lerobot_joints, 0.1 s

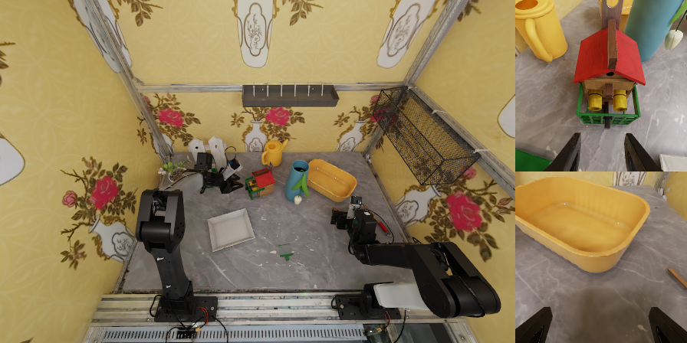R joints 3 83 12 42 9 4, 337 -317 53, 87 -12 -48, -13 -99 2, 88. L joints -4 115 81 -22 48 48, 459 145 111, 30 -77 -56, -93 -37 1, 40. Camera -59 61 802, 64 0 -77, -1 -100 -1
{"right_j1.pos": 3.0, "right_j2.pos": 83.1, "right_j3.pos": 12.3, "right_j4.pos": 42.0, "right_j5.pos": 9.5, "right_j6.pos": 4.3, "right_grip.pos": 100, "left_j1.pos": -4.2, "left_j2.pos": 115.3, "left_j3.pos": 80.7, "left_j4.pos": -22.4, "left_j5.pos": 48.2, "left_j6.pos": 48.5, "left_grip.pos": 45}

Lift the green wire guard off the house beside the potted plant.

{"right_j1.pos": 3.0, "right_j2.pos": 83.1, "right_j3.pos": 12.3, "right_j4.pos": 42.0, "right_j5.pos": 9.5, "right_j6.pos": 4.3, "right_grip.pos": 100, "left_j1.pos": -1.7, "left_j2.pos": 117.8, "left_j3.pos": 72.6, "left_j4.pos": -11.8, "left_j5.pos": 52.1, "left_j6.pos": 51.1, "left_grip.pos": 45}
